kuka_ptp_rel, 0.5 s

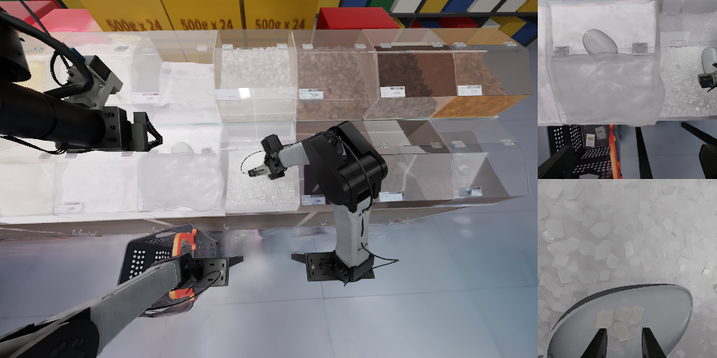R joints 27 127 69 -10 2 -80, 403 -32 -65, 34 14 -93, 89 26 37, 28. L joints 12 77 98 -83 6 11, 277 270 315, 48 -1 -88, -1 -100 0, 92. Camera 52 -1 570, 43 -3 -90, -4 -100 1

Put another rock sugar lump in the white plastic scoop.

R: PTP_REL {A1 0.14, A2 -4.48, A3 -1.65, A4 -0.98, A5 -0.05, A6 0.19}
R: GRIP(29.0)
